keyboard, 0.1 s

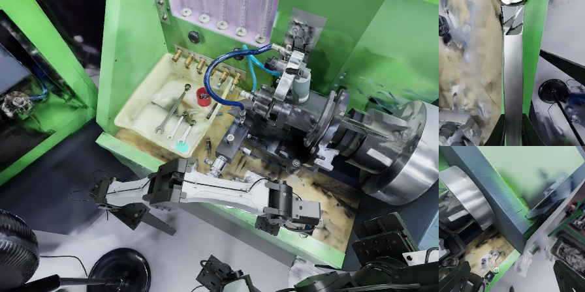R 286 403 0, 77 59 26, 32 0 -95, 95. L 152 795 114, 9 100 1, -40 4 -92, 19. Camera 853, 0 91 41, 100 0 0

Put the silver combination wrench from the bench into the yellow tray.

L> a13 r25 w4 k1 q7 l3 x19
